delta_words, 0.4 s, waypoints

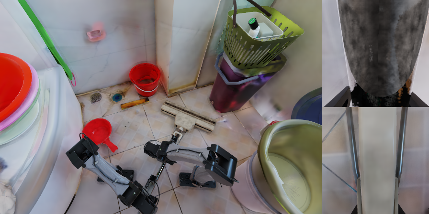R 44 903 252, 15 95 29, 89 0 -46, 32. L -65 913 21, 22 97 -7, 88 -23 -42, 70. Camera 957, 0 84 55, 100 0 0

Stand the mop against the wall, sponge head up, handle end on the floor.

R up 2 near 1 tipaway 0 close 32 L right 1 down 4 tipaway 0 close 1
